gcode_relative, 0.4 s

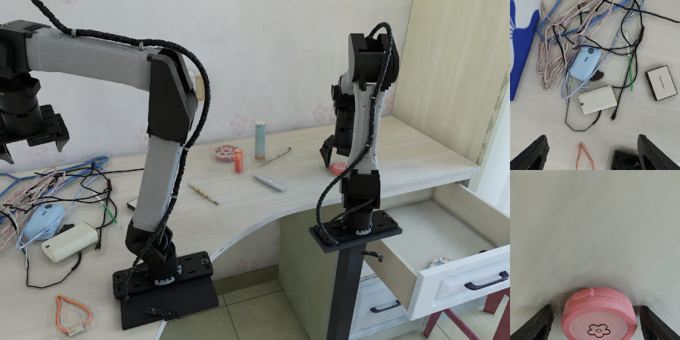R 271 -345 13, 0 0 -100, -80 -60 0, 80. L 147 426 263, 47 11 -87, 24 -97 1, 81. Camera -614 244 605, 82 -29 -50, -33 -94 0

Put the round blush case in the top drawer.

T1 G91 G1 X0.0 Y-0.7 Z0.1 A-0.3 B0.0 C0.1 S45.2
T2 G91 G1 X0.0 Y0.0 Z0.0 A0.0 B0.0 C0.0 S82.2
